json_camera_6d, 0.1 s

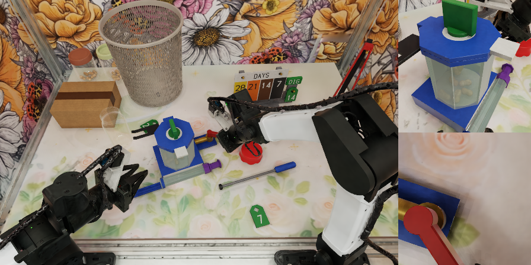R 81 17 834, -30 15 94, 77 -54 33, 19. L -150 97 656, 60 -41 69, 78 48 -39, 31. Camera 721, -3 -60 -80
{"right": {"position": [0.081, 0.017, 0.834], "rotation": [-0.563, -0.825, -0.044, 0.771, -0.544, 0.332], "gripper": 0.019}, "left": {"position": [-0.150, 0.097, 0.656], "rotation": [0.171, -0.772, -0.612, 0.785, 0.483, -0.389], "gripper": 0.031}}

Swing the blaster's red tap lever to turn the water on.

{"right": {"position": [0.058, 0.029, 0.819], "rotation": [-0.355, -0.935, 0.004, 0.911, -0.345, 0.225], "gripper": 0.016}, "left": {"position": [-0.150, 0.097, 0.655], "rotation": [0.170, -0.771, -0.614, 0.784, 0.483, -0.390], "gripper": 0.030}}
